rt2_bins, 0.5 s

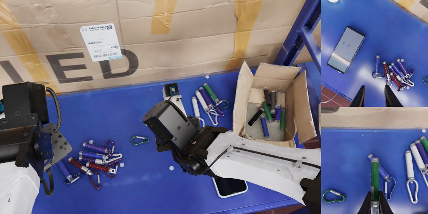R 370 -28 57, 66 -2 -75, -3 -100 0, 13. L 312 259 155, 34 21 -91, 50 -87 -1, 31. Camera 56 65 748, 47 -9 -88, -20 -98 0

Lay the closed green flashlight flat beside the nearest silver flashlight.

0 160 111 127 131 126 70 255 128 128 128 128 128 128 168
